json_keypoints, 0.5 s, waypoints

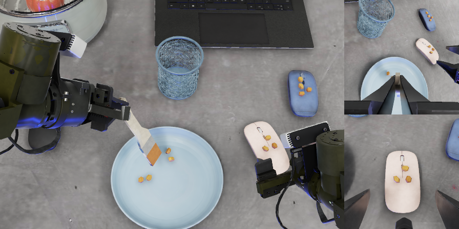R 313 -215 58, 66 21 -72, 31 -95 0, 80. L 329 55 196, 40 -62 -68, -47 -77 43, 4. Camera 5 3 727, 51 -4 -86, -1 -100 3
{"right": {"points": [233.1, -240.5, 144.4, 297.4, -167.8, 58.1, 328.2, -262.5, 58.6]}, "left": {"points": [280.9, 129.6, 277.2, 322.8, 45.6, 201.4, 334.2, 64.3, 190.9]}}

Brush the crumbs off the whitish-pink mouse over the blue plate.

{"right": {"points": [232.3, -245.4, 145.8, 295.2, -169.9, 60.6, 328.7, -264.2, 60.6]}, "left": {"points": [277.3, 128.3, 277.3, 322.2, 46.0, 201.7, 331.6, 61.4, 193.1]}}
